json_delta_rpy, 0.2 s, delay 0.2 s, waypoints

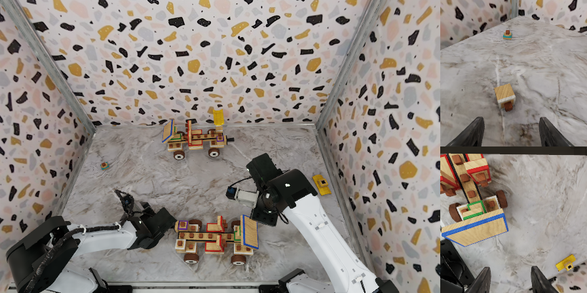R 194 -206 224, 24 11 -97, 93 -31 19, 45. L 272 234 78, 74 55 -39, 61 -79 4, 58. Camera -118 -107 907, 63 2 -77, 0 -100 -3

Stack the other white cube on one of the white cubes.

{"right": {"position": {"x": 0.1, "y": 0.4, "z": 1.0}, "rotation": {"roll": 0.0, "pitch": -0.2, "yaw": 0.0}, "grip": 0.49}, "left": {"position": {"x": 19.3, "y": 4.4, "z": 4.7}, "rotation": {"roll": -7.6, "pitch": 12.3, "yaw": 18.7}, "grip": 0.63}}
